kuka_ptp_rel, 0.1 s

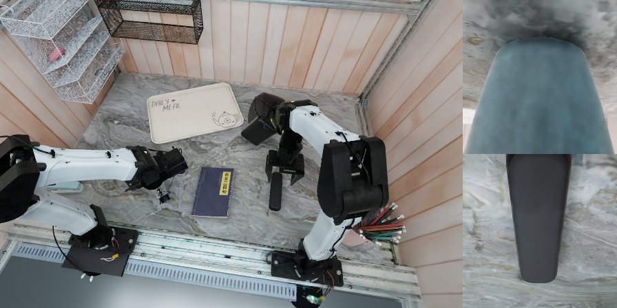R joints 18 102 75 -79 -4 20, 233 -212 92, -30 0 -95, -3 -100 1, 65. L joints -47 83 40 -48 -46 89, 228 238 69, 52 50 -70, -69 73 0, 95. Camera -109 -102 760, 53 7 -85, 14 -99 0

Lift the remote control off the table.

R: GRIP(64.8)
L: PTP_REL {A1 -0.51, A2 -0.05, A3 0.40, A4 -0.85, A5 0.02, A6 -0.61}
L: GRIP(95.1)
